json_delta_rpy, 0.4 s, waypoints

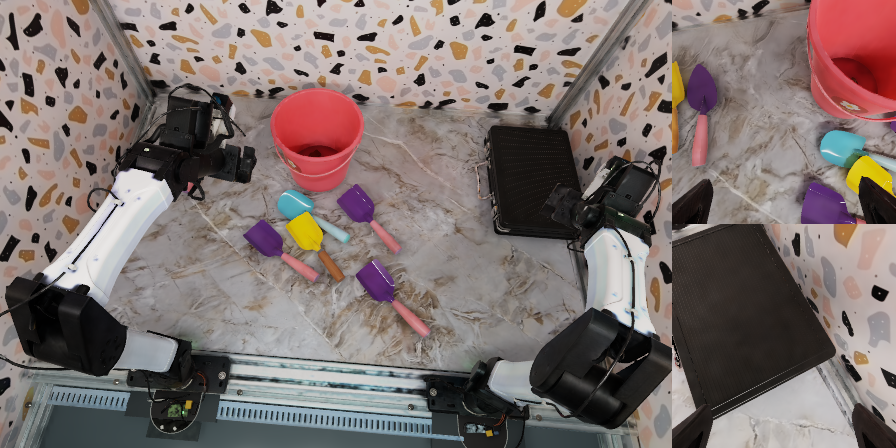R 355 -484 174, 58 -30 -76, -45 -89 0, 92. L 390 233 227, 65 -11 -75, -17 -98 0, 92. Camera -90 -10 891, 46 2 -89, 8 -100 2

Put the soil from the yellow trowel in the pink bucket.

{"done": true}
